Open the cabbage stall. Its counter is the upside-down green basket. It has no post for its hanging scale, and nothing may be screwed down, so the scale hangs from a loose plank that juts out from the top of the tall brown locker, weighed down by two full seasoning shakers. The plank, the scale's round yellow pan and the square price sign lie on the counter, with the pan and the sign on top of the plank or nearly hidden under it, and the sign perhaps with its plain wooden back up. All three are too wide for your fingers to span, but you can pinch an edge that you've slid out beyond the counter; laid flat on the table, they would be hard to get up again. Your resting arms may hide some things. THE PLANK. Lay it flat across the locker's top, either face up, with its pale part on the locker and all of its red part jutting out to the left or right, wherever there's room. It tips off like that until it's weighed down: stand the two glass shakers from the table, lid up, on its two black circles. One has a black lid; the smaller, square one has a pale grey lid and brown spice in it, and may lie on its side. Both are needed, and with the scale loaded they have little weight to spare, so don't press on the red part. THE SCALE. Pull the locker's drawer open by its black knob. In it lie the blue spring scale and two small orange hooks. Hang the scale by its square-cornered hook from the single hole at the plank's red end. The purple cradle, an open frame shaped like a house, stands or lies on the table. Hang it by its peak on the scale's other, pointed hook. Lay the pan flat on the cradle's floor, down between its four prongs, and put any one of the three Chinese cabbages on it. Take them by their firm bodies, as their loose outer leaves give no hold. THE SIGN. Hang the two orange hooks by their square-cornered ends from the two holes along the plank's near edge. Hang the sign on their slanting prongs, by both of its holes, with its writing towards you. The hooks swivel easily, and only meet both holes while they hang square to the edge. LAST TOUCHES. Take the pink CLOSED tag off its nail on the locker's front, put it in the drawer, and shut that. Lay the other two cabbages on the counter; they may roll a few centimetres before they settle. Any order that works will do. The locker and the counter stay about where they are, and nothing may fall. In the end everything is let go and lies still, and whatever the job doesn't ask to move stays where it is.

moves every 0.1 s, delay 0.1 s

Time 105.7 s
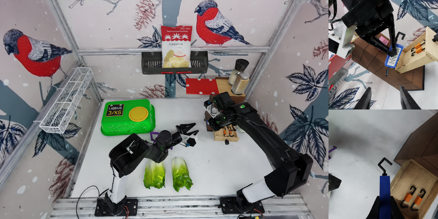C549 R561669369491591541587487548015 L540672365589483542534587464040

L514506498523505507500
L517507500518505506500
L515504500513504504500
L514501500508503503500
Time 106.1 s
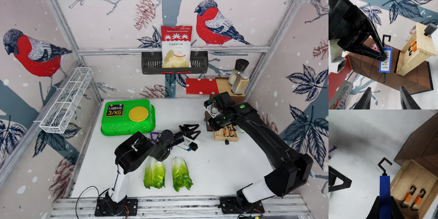C549 R561669369491591541587487548015 L544673366591481536528594478040

L512500500504503501500
L512501502
L512504501
L512507501
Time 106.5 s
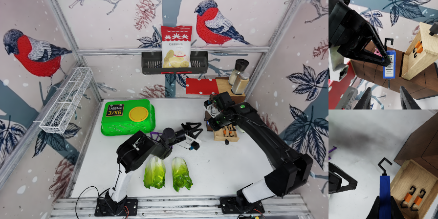C549 R561668369491591541587487548015 L546671368592479534528594482040

L513507501498502502500
L512507502
L509508501
L507509500
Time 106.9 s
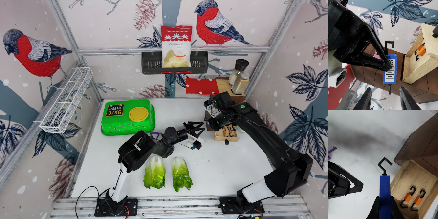C549 R561668369491591541587487548015 L549670368592479534528594482040

L505510499
L505509500
L504508500
L504508500
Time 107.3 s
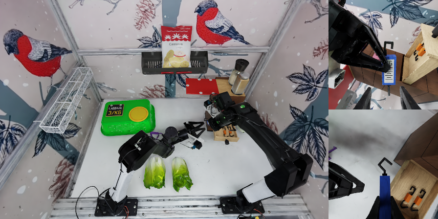C549 R561668369491591541587487548015 L549671368592480533528594482040

L503507499
L502504499
hold
hold
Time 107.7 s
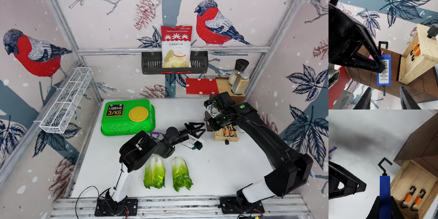C549 R561668369491591541587487548015 L550673368592481533526594480040

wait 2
L507500505499499500500
L514500509498499501500
L513500509
L513501507498498501500
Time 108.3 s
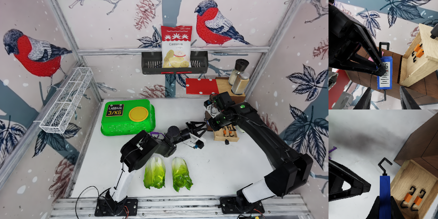C549 R561668369491591541587487548015 L553671369593481533526594480040

L511502507498498501500
L511501507
L509500506
L507500505
